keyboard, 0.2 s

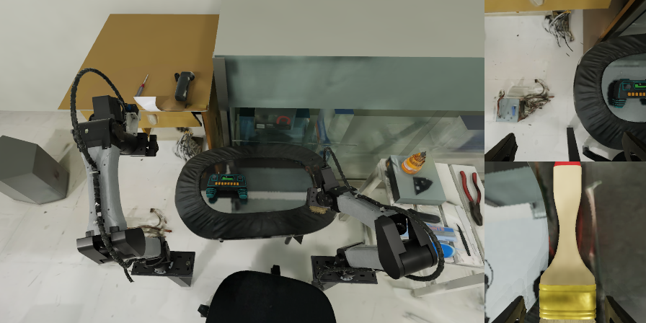R 281 955 436, 5 91 41, 99 1 -14, 67. L -322 665 477, 2 88 47, 100 -1 -2, 93. Camera 977, -1 84 54, 100 2 0

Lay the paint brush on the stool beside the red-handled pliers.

R> f1
